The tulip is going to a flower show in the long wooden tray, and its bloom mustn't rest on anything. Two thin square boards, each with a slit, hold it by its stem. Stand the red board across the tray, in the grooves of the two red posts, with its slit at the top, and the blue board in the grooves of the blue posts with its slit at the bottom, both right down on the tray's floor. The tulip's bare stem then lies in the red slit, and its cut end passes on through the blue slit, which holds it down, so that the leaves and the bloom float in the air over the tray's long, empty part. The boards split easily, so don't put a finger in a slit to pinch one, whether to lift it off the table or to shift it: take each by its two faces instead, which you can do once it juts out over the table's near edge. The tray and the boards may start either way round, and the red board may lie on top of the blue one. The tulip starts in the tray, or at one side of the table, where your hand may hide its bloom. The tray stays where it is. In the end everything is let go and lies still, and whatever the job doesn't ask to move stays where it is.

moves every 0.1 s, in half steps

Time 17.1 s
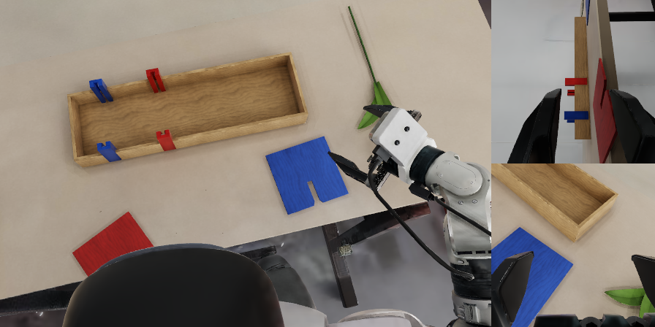C573 R537649308438553558558482579081e567631235 L456665243563499578499600502038e431622193

L502528486492502499500
L502526486494500499500
L500524486494500499500
L500524486494500501500
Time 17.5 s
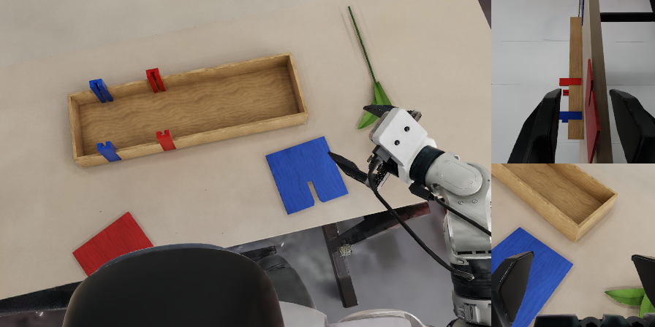C573 R537649308438553558558482579081e567631235 L456668243563499578500600502038e432625194

L500524488494502501500
L502518488494502501500
L502512488494502501500
L502506486
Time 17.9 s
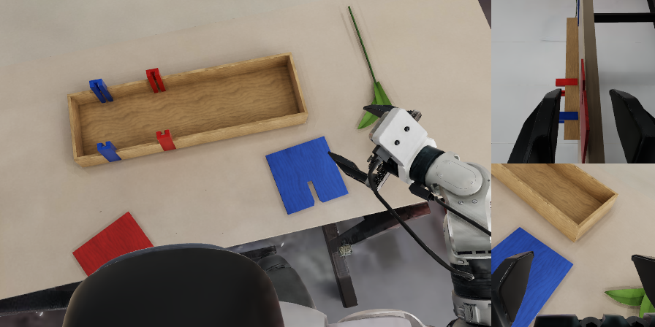C573 R537649308438553558558482579081e567631235 L456670243563499577499600501038e432627195

L502506488
L502506488
L502506488
L500506490
L499504494
